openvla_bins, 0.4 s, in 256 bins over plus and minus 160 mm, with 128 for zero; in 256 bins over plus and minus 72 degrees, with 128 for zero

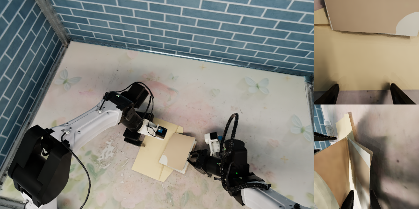R 109 191 730, -77 -11 63, 48 56 68, 22. L -39 116 764, 38 52 77, -38 84 -38, 80. Camera 763, 0 -42 -91

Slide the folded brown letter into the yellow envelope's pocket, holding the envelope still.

128 128 128 128 128 128 57 128 128 128 128 128 128 220
